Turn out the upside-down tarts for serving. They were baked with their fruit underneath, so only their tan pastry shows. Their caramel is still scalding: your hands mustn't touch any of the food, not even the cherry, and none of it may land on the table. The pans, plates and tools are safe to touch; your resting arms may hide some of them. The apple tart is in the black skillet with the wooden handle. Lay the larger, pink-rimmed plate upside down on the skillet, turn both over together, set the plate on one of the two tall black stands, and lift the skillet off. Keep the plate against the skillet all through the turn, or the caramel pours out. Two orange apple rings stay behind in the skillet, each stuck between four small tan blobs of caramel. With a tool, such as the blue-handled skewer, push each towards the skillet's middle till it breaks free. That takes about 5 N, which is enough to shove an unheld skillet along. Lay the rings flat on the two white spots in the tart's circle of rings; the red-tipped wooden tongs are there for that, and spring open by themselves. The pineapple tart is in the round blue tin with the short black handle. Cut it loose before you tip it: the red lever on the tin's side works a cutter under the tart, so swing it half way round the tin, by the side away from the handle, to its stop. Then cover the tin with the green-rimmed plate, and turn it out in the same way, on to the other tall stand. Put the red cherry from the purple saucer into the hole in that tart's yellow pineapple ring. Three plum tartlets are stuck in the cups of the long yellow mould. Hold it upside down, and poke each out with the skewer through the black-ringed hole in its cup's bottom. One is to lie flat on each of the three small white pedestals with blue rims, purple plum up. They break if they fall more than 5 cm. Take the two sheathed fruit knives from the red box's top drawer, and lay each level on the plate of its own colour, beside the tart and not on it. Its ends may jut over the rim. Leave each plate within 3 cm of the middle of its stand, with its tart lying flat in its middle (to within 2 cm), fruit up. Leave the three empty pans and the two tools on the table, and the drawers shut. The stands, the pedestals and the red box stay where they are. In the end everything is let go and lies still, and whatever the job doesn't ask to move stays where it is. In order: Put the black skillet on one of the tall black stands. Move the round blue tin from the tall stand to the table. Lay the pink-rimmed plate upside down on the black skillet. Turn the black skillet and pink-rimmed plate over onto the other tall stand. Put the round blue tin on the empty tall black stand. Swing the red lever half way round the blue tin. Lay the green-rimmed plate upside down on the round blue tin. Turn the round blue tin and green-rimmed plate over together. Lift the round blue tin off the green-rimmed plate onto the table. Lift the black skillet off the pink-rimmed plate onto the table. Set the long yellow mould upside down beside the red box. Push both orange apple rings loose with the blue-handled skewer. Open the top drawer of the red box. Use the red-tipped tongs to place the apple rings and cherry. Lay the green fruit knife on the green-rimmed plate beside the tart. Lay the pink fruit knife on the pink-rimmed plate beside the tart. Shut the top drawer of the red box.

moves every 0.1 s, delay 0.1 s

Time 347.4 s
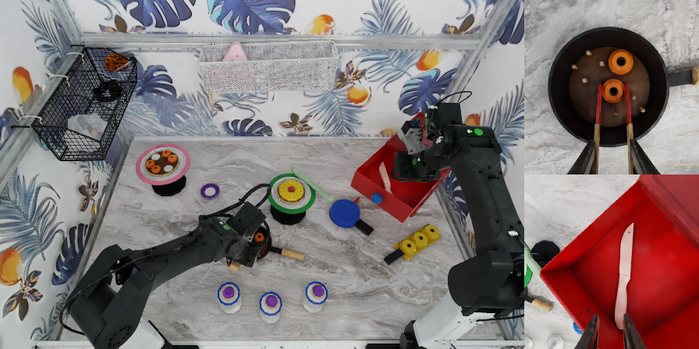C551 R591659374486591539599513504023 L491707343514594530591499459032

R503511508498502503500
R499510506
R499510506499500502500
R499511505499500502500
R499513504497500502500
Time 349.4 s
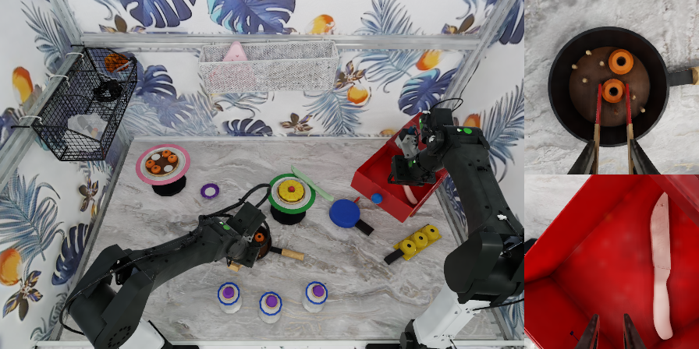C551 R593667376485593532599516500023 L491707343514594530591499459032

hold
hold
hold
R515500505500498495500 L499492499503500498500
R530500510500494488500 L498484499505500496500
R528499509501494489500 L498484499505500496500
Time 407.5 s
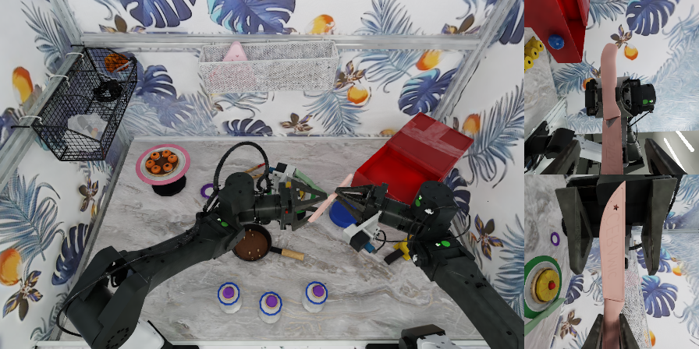C551 R545643352413508548495400507015 L537642343600498506498400497052

L500501500499500501460
L500501501499499501477
L500500501499499500483
L500500501500499500483
L500500501500499500483
R500500500499500500516
R500500500499500500516
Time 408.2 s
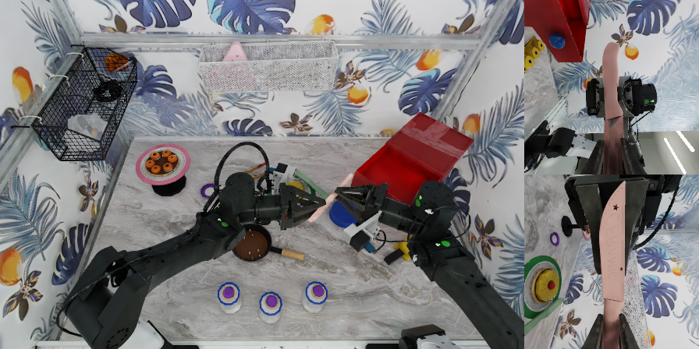C551 R545643352413508548495400507016 L537643343600499505499400497018

R500500500499500500514
hold
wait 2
R506500496
R512499493
R518498488
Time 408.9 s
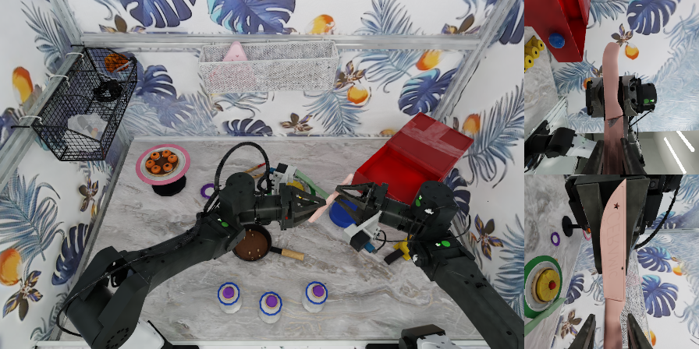C551 R546643352413508549495400508030 L537643342600499505499400497018

R520498483
R524499477500497499500
R528502474500496498500
R518503478500495498500
R505504483499493499500
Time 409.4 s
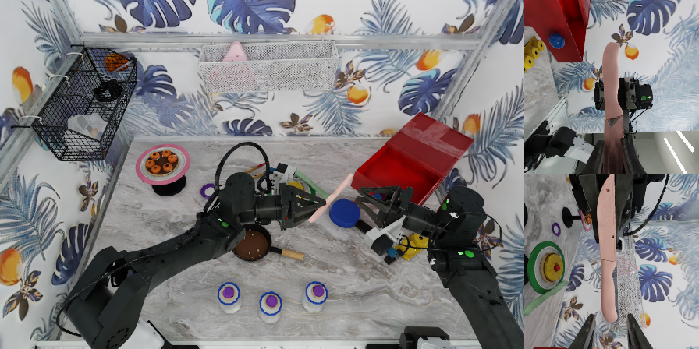C551 R558641348416508553496400507030 L537643343600499505499400497018

R495505487499493499500 L489508508500497505490
R496503491500495499500 L478516516501493511490
R497501494501496499500 L478515515501493511490
R497500495501497500500 L471514519502491513490
R498500495502497500500 L468513519503490514490
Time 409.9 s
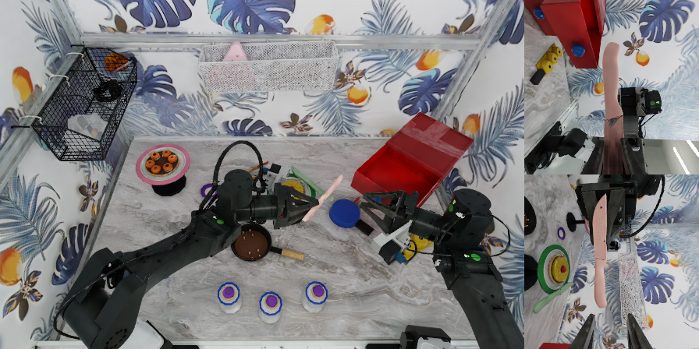C551 R559642346414509550495401509030 L533649347599509511510400498018

R498500496 L472510517503491512490
R498500496 L469510519503490513490
R498500496 L468511521504490515490
R498500496 L471508518503492513490
R498500496 L468508519504491514490
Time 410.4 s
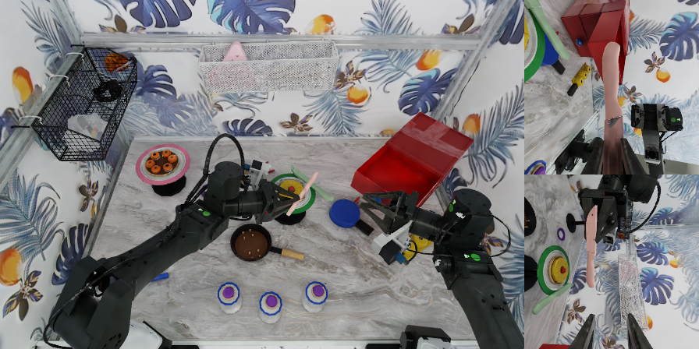C551 R559642345414509550495400509030 L523655355594525523526403498018

R498500496 L466511519503490516490
R498500496 L470508515503491513490
R498500496 L468508518503490514490
R499500497 L465509519503490516490
R499500497 L470505517503491513490
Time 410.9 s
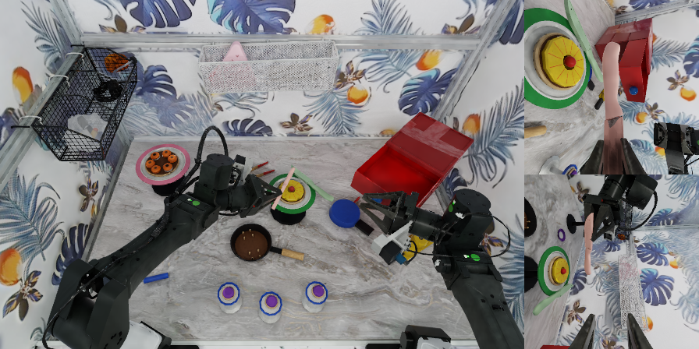C551 R559642345413508549495400509030 L513660362585540534543410500018

R499499498 L467507520503490514490
L465512521502489516490
L469510518502491514490
L467512521501490515490
L465516523501489517490
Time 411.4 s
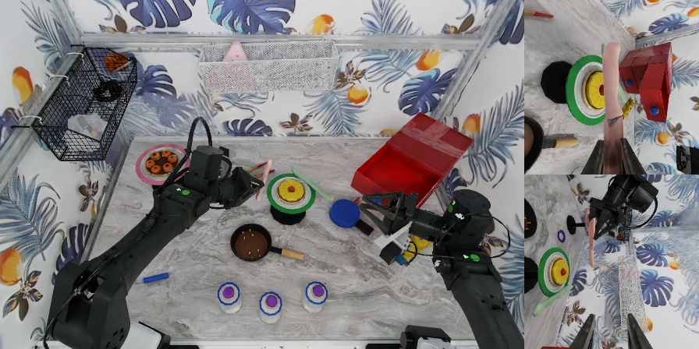C551 R559642345413508548495400508030 L501662370571553547559419502018

L470514519500490514490
L466514521500489516490
L463512523501488517490
L468509520501490514490
L464510521501489515490
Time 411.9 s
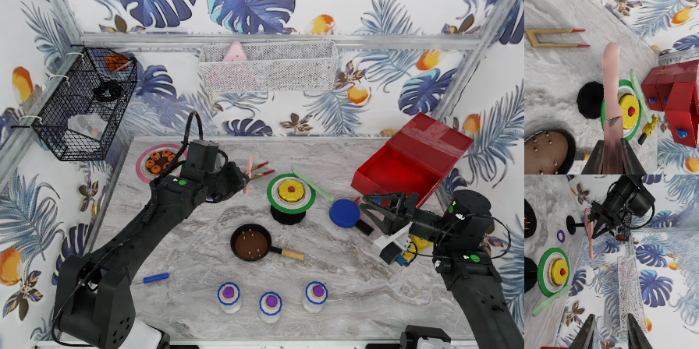C551 R559642345413508548495400508030 L490666379553563557572432508018

L461512522500488517490
L468509519500490514490
L464509521500488515490
L461509522501487517490
L466507519501489514490
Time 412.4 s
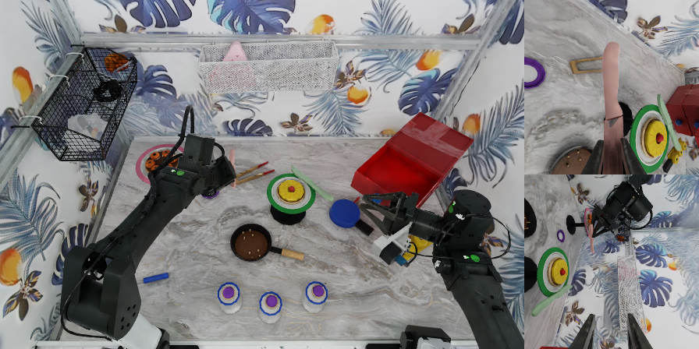C551 R559642345413508548495400507030 L480669386534570563582445516018

L462507521501488515490
L459506522501487517490
L466504519500489514490
L462504520501488516490
L459505520501486517490
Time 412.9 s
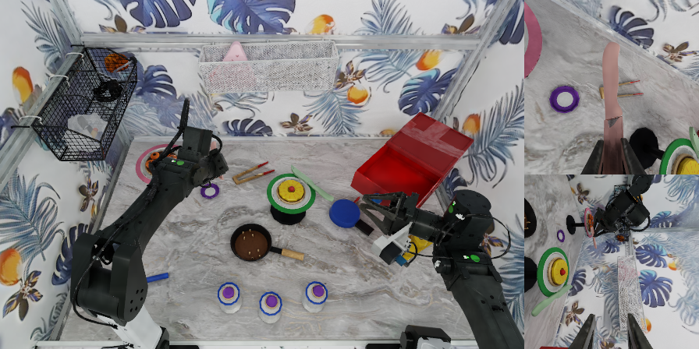C551 R559642345413508548495400507030 L470670395514572568588459525018

L464504517500488514490
L460504519500487516490
L458502520501486517490
L464501517501488514490
L464502515501488514490
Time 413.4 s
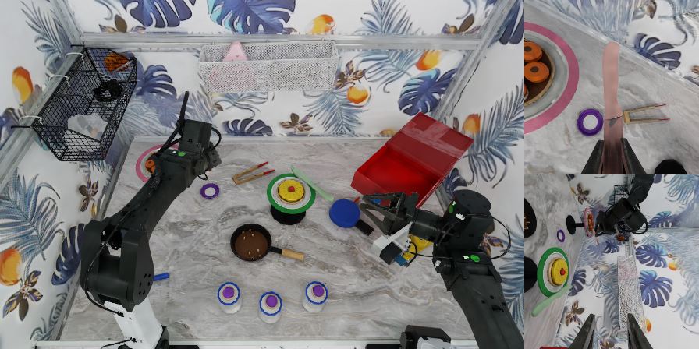C551 R559642345413508548495400507030 L459671403492571570590475535018

L465500514501489513490
L467498514501489513490
L469499513501490512490
L474503509499492509490
L478507506498493507490
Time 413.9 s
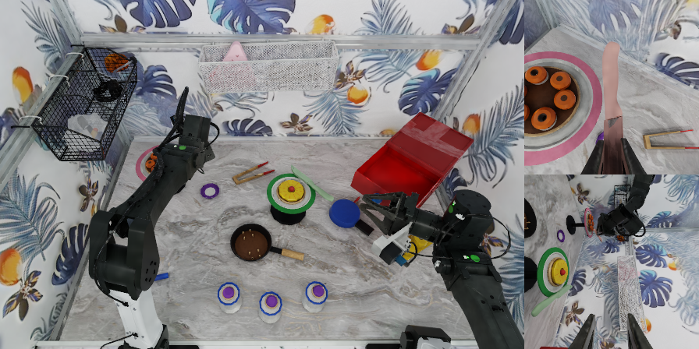C551 R559642345413508548495400507030 L451671408478568570589486542018

L481509505498494506490
L484510503497495505490
L485510503498495505490
L485509504498495504490
L485508503498495504490
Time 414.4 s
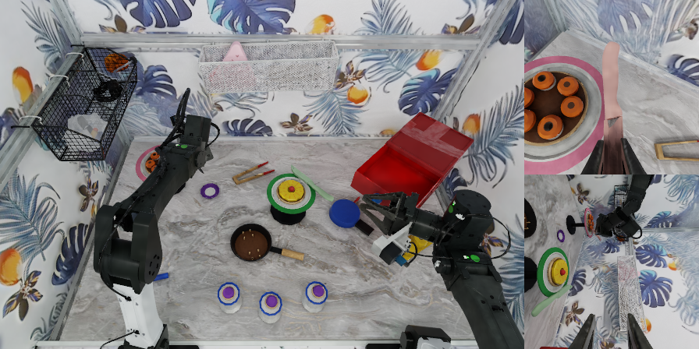C551 R559642345413508548495400507030 L448674409472568568589492545018

L486505503499495503490
L487503501499496502490
L488502501499496502490
L489502501500496502490
L489502500499496502490
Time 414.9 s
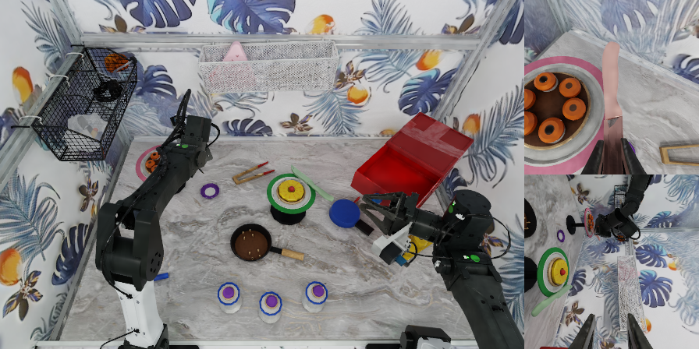C551 R559642345413508548495400507030 L447675410470568567588494546018

L490503500499497501490
L490503500499497501490
L490503500499497501490
L490503500499497501490
L490503500499497501490
L490503500499497501490
L492503500499497501490
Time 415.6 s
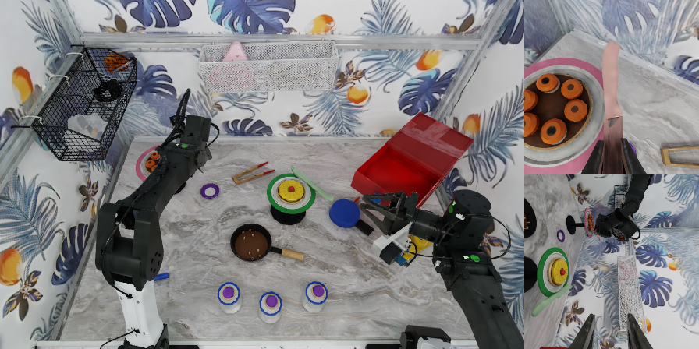C551 R559642345413508548495400507030 L446675410469568567588494547018

L495503500
L498501499
hold
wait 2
R503499502497506505500 L500506499499499502490
R505499503494512510500 L500512498497499503490
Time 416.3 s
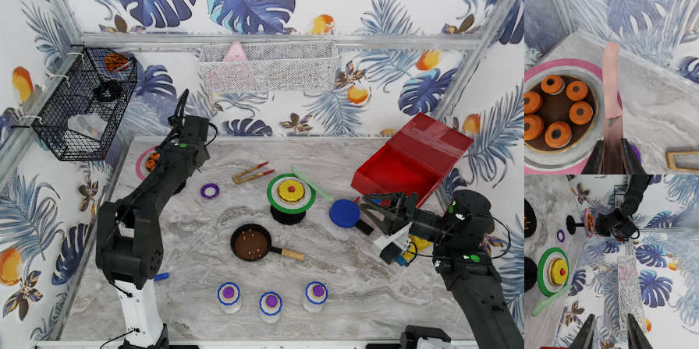C551 R559642344413508549496400508030 L445676410467568566587496549018

R507498505492517514500 L501517498496499504490
R509495508491521517500 L502521498496500504490
R512493512491523518500 L502520498496501503490
R514494514490524519500 L502518497496501503490
R516495515490525520500 L503516498497501502490
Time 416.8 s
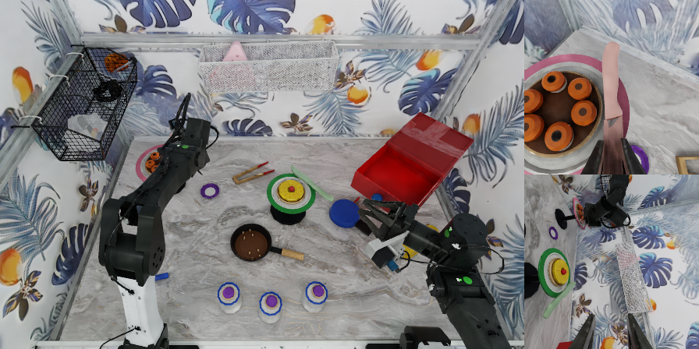C551 R559644343423500563514402516030 L443680410463569563587500550018

R517497515489525521500 L503516498497501502490
R518498515489526521500 L503514498
R520498515489527521500 L503512498
R521499515489527521500 L504510498
R523502515489528521500 L504509497
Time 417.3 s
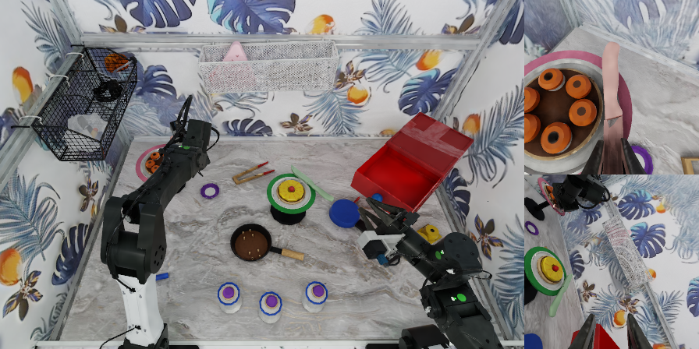C551 R560643344438493578536409520030 L443682410463569562587502550018

R524506515488528520500 L504508498
R525508514487529520500 L504506498
R526508513488529520495 L504505499
R527508513488529520495 L504505498
R528509512488530520494 L504505498
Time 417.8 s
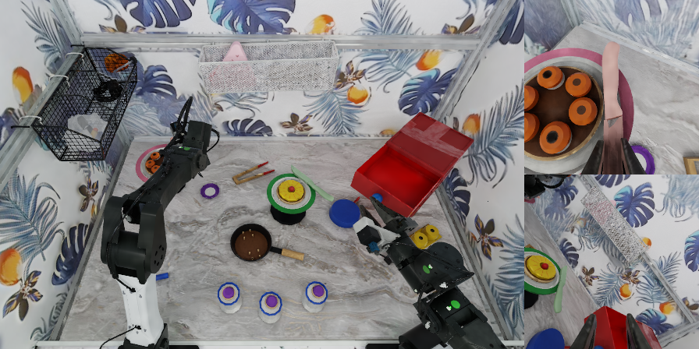C551 R563645346460493592560422520027 L443683410462569561586503550018

R527511512488529520500 L504505498
R526509510489529520495 L504505498
R526504509490529521500 L504505499
R525500507492529522495 L504504499
R524497506493529522500 L503502500
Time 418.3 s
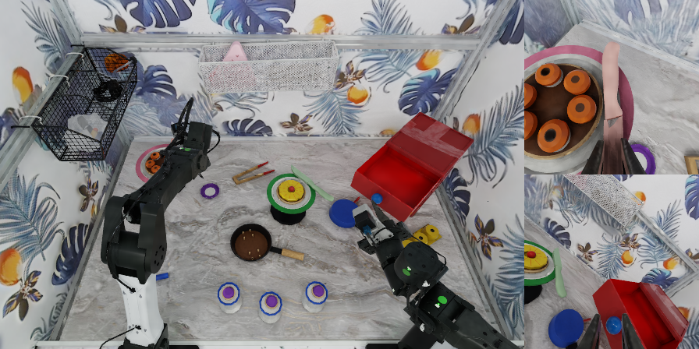C551 R566652348487505599577438513019 L443684410462570561587503550018

R523499505493528522495 L502501500
R522501504493528521500 L501502500
R522503503493528521495 L501502500
R520505502493527521500 L501502500
R520507501493527520500 L501502499
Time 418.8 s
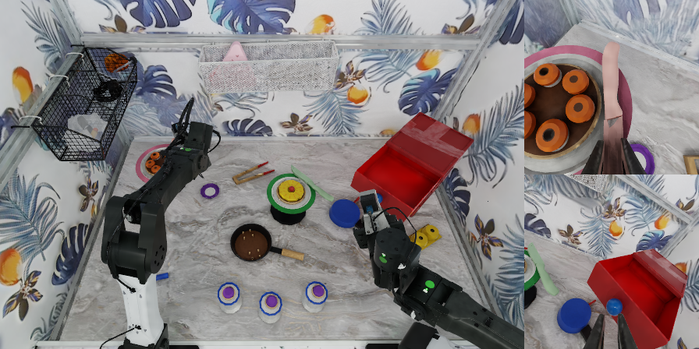C551 R570655350513517598590457495012 L444684410463570561587503550018

R518510500493526519500 L501502499
R519509499494526519500 L501502499
R518511499493525518500
R518512498493525518495
R519513498493526517495
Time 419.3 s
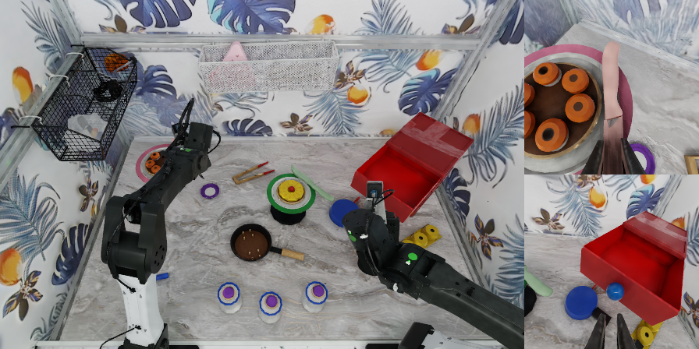C551 R572660352532535588594476475009 L444684410463570561587503549018

R519513497493526517493
R518514497492525516500
R517515496492524517500
R516516496491524516500
R515517496491523516500
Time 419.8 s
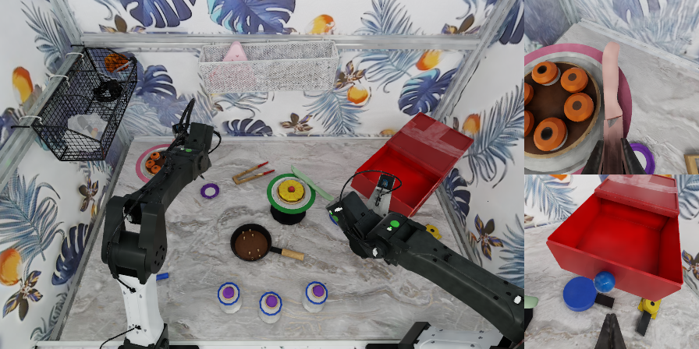C551 R575666352546552572587491451000 L444684410463570561587503549018

R513517497490523516500
R518515502491520514500
R522513508492518512500
R524508513495512507500
R523503517497507504500
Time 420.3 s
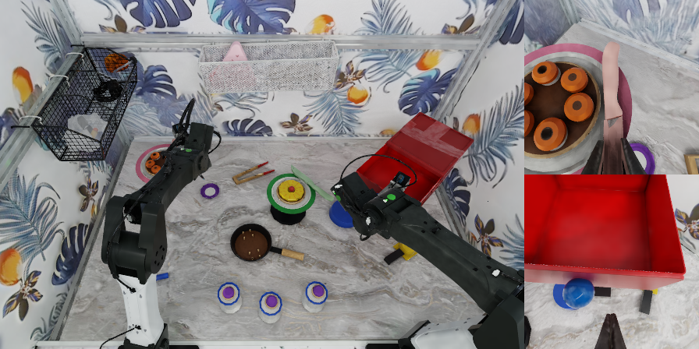C551 R581672354550568553572500431000 L444684410463570561587503549018

R524499523
R527496530
R528495535
R529494538501498497500
R530493539502497496500
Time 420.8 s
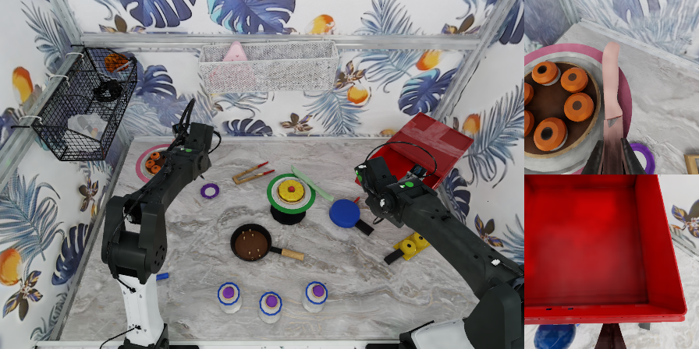C551 R592674362550573547567502426000 L444684410463570561587503549018

R531492540502497496500
R532492540502498497500
R531491540502498497500
R522491531503498497500
R519491529503498497500
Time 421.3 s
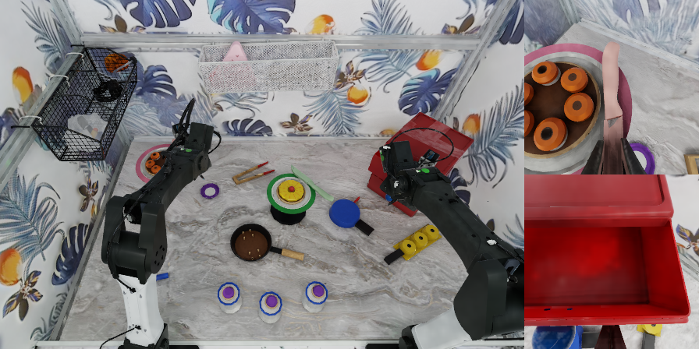C551 R604674374550573547568501427000 L444684410463570561587503549018

R518491527503498497500
R519491526503499497500
R519491524504500497500
R516491521504500498500
R514491520504500498500
